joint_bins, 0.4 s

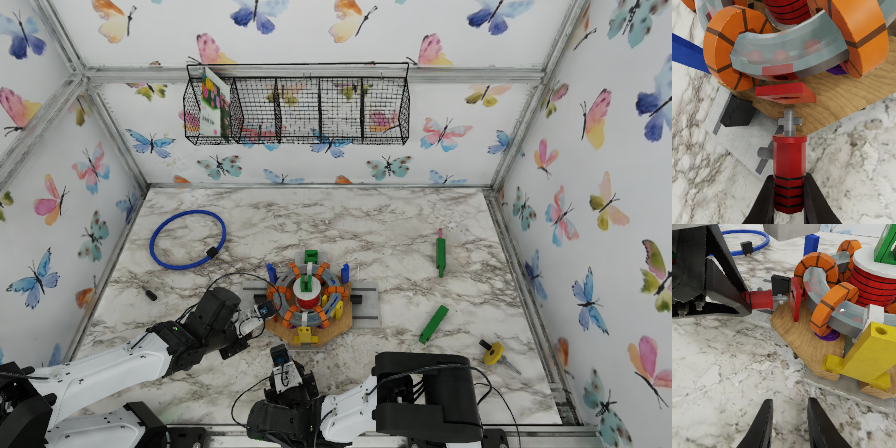R joints 87 109 44 14 55 45, 153 54 53, 84 32 -44, 36 -93 0, 28. L joints -37 69 27 -12 -5 31, 239 149 61, 53 -26 -81, -80 -46 -38, 21. Camera -122 -60 883, 63 0 -78, 0 -100 0

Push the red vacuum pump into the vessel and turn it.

128 129 127 132 129 125 76 128 128 128 129 128 129 0
